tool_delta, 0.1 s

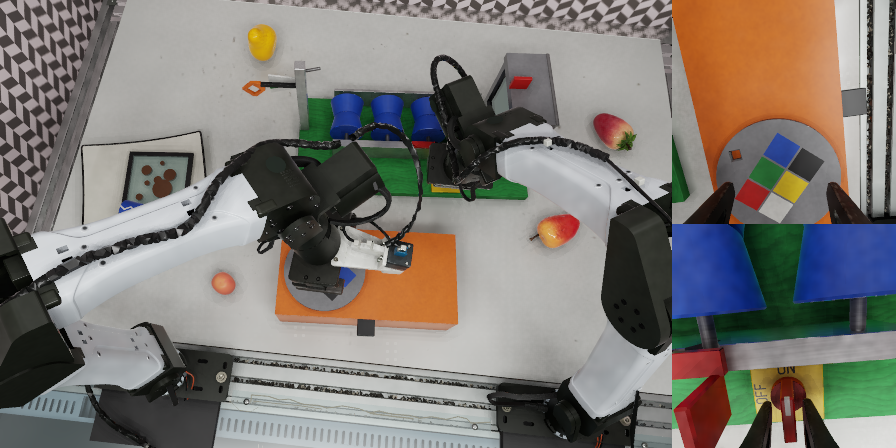R 204 757 359, 2 97 26, 100 1 -10, 21. L 13 662 174, 29 95 -6, -19 0 -98, 61. Camera 799, 1 94 33, 100 -1 0

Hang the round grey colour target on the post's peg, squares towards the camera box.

R501501498500501501501 L500500500500500500499
